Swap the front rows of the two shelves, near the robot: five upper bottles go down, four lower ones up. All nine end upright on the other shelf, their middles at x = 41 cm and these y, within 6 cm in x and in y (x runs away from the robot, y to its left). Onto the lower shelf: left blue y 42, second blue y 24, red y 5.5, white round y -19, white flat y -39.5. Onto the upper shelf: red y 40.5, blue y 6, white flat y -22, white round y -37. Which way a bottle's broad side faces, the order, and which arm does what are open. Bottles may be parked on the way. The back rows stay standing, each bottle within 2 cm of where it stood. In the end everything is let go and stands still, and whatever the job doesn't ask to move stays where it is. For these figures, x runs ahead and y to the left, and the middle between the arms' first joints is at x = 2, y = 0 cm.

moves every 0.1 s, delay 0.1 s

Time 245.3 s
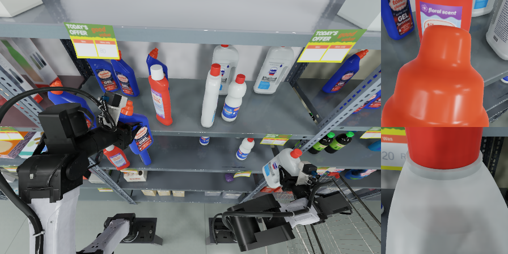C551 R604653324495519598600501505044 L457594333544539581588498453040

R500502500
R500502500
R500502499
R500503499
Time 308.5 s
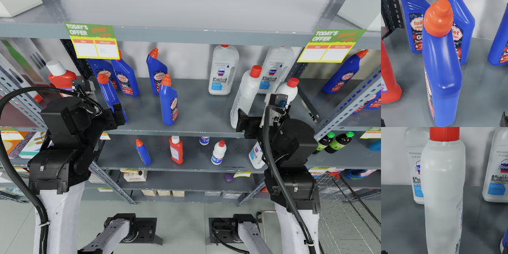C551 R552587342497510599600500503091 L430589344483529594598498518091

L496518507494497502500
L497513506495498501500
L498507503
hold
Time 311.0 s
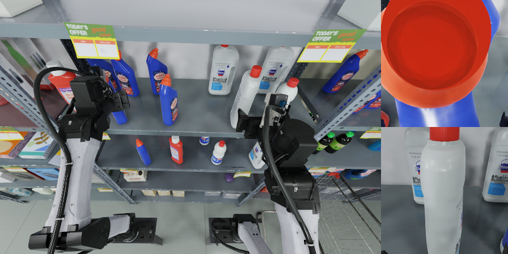C551 R552587342497510599600500503092 L425597368479538590597500522091

L500490505503502500500
L500491504503502500500
L500490504503502501500
L501490504503502501500
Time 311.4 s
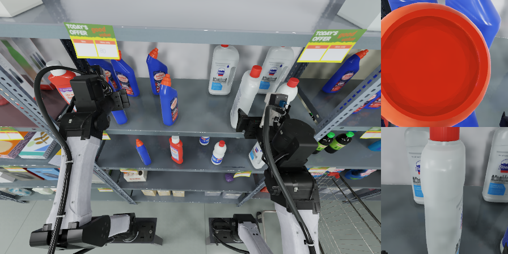C551 R552587342497510599600500503092 L424597368479538590598500522091

L501493504
L500497503
hold
hold
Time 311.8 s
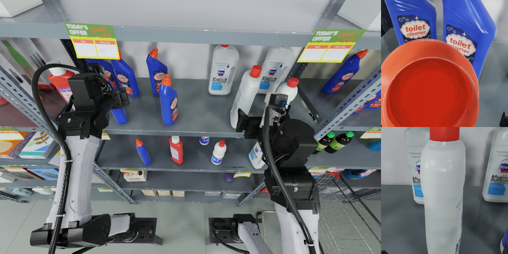C551 R552587342497510599600500503092 L425595369480536591598500521091

hold
hold
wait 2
L500500500500500500460
L500500500500500500460
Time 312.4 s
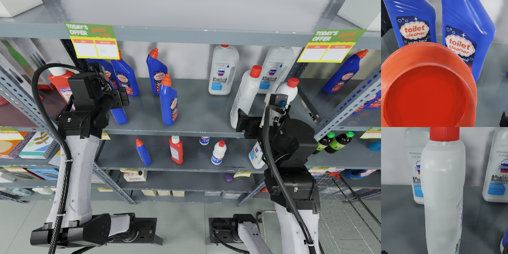C551 R552587342497510599600500503092 L425595370481536591598501520080

L500500500500500500460
L500500500500500500460
L500500499500500500460
L501500499500500500460
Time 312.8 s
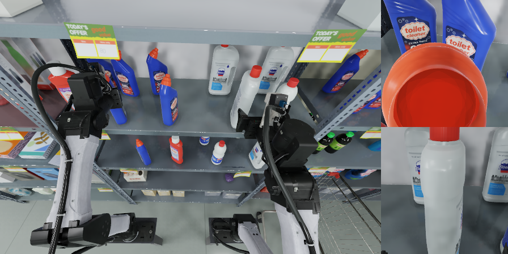C551 R552587342497510599600500503092 L424594370481535592598501520040

L500500500500500500461
L500500499500500500461
L500495500
L500490499
L500483499
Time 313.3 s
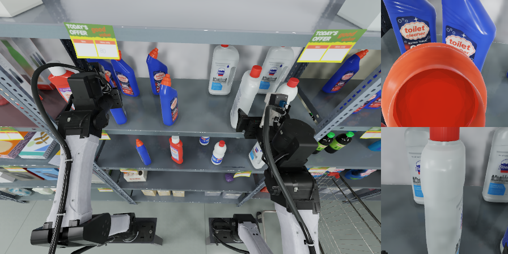C551 R552587342497510599600500503092 L424594370481536591598501520040

L500477498
L499474492
L498471487505499500490
L494470471506499500490
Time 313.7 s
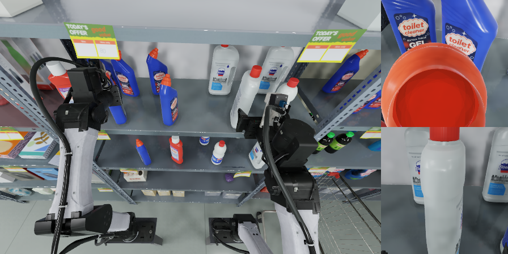C551 R552587342497510599600500503092 L424594370481542589598501520040

L489469459506498500490
L484470440506498501490
L482470423506498502490
L484476426507498502490
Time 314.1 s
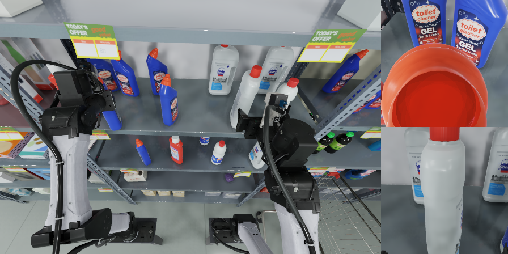C551 R552587342497510599600500503092 L420593359479546586597501523040

L490487437506500502490
L494509456504502501490
L494527469502503501490
L493544481504503501490
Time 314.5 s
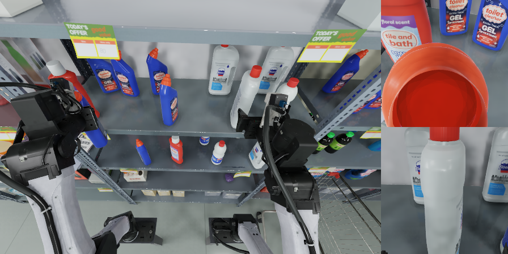C551 R552587342497510599600500503092 L414593339474544586596501529040

L492552486507503501490
L493561489507504501490
L493566491507504501490
L493568496507505502490
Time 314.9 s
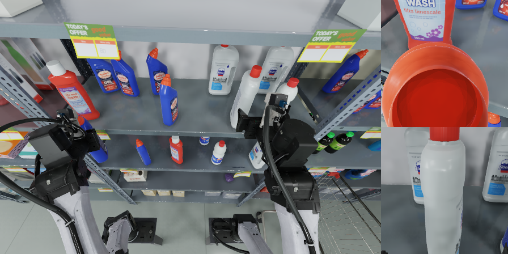C551 R552587342497510599600500503092 L407615335471541586595500531040

L493568498506505502490
L495560501505506501490
L497551503505506501490
L501530505506506502490
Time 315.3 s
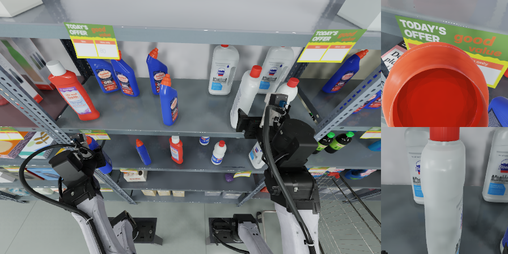C551 R552587342497510599600500503092 L401642334471540587595498532040

L504515505506506503490
L505500504506505503490
L505493503505504503490
L504491502504503502490
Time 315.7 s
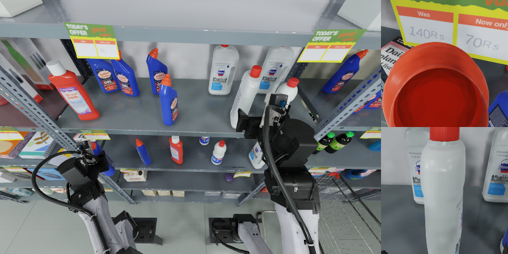C551 R552587342497510599600500503092 L401651335473539588596498530040

L504490502504503502490
L504490502505503502490
L504489502505503502490
L504491501504502502490
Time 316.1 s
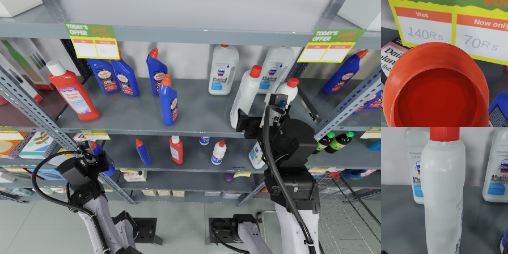C551 R552587342497510599600500503092 L401651336474538589596498529040

L503494499503501501490
L502495499
L501497500
hold
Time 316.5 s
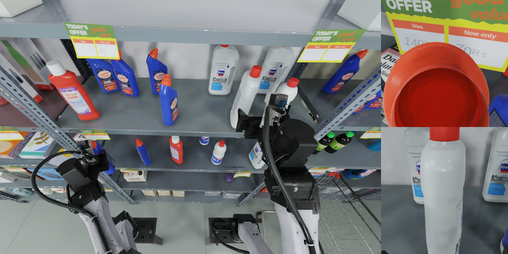C551 R552587342497510599600500503092 L402649336475535590596499527040

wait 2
L498506502
L497511504
L493528509500498499490
L490543514499497498490
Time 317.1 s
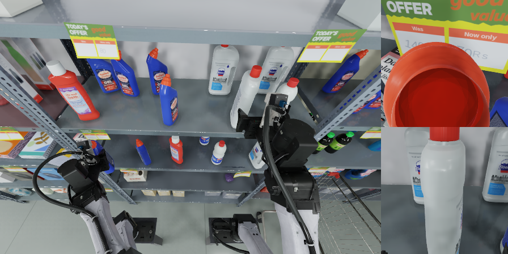C551 R552587342497510599600500503092 L401649337474531591596501527040

L488557518498495497490
L489563521496494496490
L489560523496493496490
L487557524496491496490
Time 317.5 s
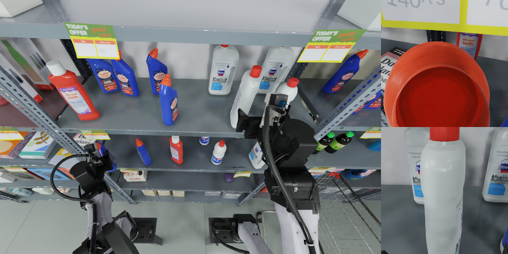C551 R552587342497510599600500503092 L397664344473528592596501528040

L486550529496490497490
L486546533495489496490
L486535536493489497490
L483519541495488498490
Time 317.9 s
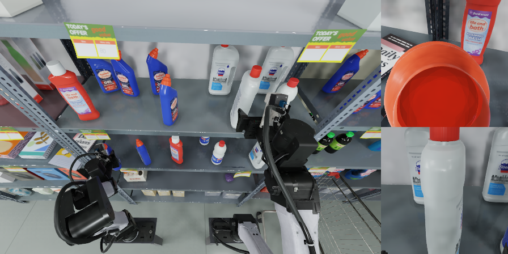C551 R552587342497510599600500503092 L395682354470533590595499532040

L480499541500488502490
L481494537501489503490
L484499526501490502490
L487503519500492502490
